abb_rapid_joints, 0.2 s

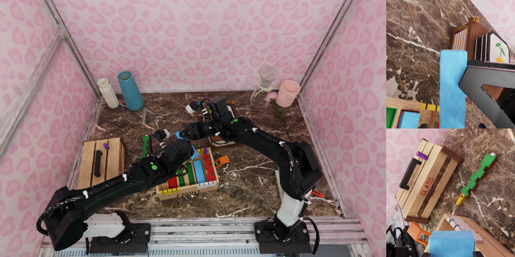R joints 35 104 80 -16 -40 23, 331 64 203, 10 87 -48, 56 -45 -70, 33. L joints -53 73 51 -18 -28 -75, 280 62 194, 78 -25 -57, 26 -70 66, 40. Camera -136 20 940, 55 1 -83, -1 -100 -2
T_ROB_R: MoveAbsJ [35.1,104.1,79.5,-15.9,-40.2,22.9], vmax, fine, tool0;
T_ROB_R: g_MoveTo 33.3;
T_ROB_L: MoveAbsJ [-52.6,73.3,50.9,-17.6,-27.7,-75.2], vmax, fine, tool0;
T_ROB_L: g_MoveTo 40.0;

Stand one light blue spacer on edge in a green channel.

T_ROB_R: g_MoveTo 0.0;
T_ROB_L: MoveAbsJ [-52.5,73.3,50.9,-17.5,-27.6,-75.0], vmax, fine, tool0;
T_ROB_L: g_MoveTo 0.0;
